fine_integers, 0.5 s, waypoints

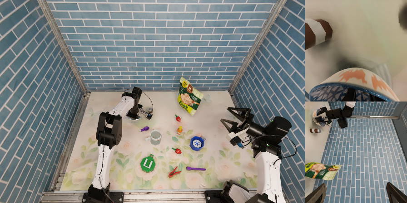R 279 -276 333, 63 78 -2, -2 3 100, 91. L 485 161 30, 18 -5 -98, -91 38 -18, 21. Camera -112 71 916, 63 -2 -77, -2 -100 1
27851,-27573,33321,6177,18452,17931,9100,48486,16140,3038,-16747,25025,-2114,2127

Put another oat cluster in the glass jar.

27851,-27587,33328,6155,18436,17945,9100,48693,16221,3118,-16718,24995,-2165,1080
